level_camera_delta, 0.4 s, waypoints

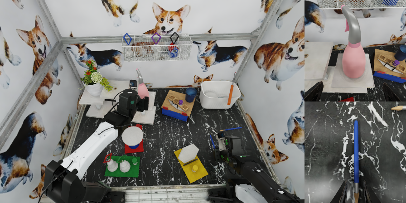R 357 862 354, -5 84 54, 100 0 8, 26. L -85 581 528, 14 39 91, 99 0 -15, 91. Camera 884, -1 76 65, 100 1 0

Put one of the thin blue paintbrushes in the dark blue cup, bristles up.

R501511502502500500501 L500500500500500500501
